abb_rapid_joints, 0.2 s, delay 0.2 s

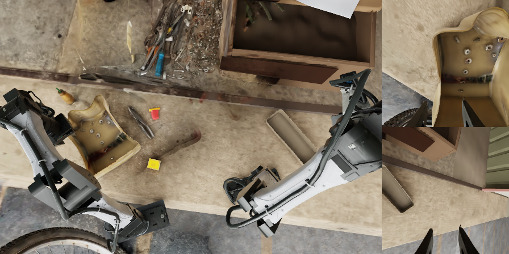R joints -69 65 108 -88 1 -62, 72 -424 397, 24 -67 -70, -22 -74 63, 30. L joints 23 114 104 -83 3 1, 342 353 136, -2 -6 -100, 37 -93 5, 41. Camera 16 20 972, 27 -9 -96, -31 -95 0
T_ROB_R: MoveAbsJ [-69.2,65.2,108.2,-88.3,1.4,-62.2], vmax, fine, tool0;
T_ROB_R: g_MoveTo 29.6;
T_ROB_L: MoveAbsJ [22.7,114.0,104.0,-82.8,3.5,1.2], vmax, fine, tool0;
T_ROB_L: g_MoveTo 40.7;

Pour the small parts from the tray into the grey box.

T_ROB_L: MoveAbsJ [23.4,117.2,109.2,-84.5,2.7,-0.6], vmax, fine, tool0;
T_ROB_L: g_MoveTo 40.1;
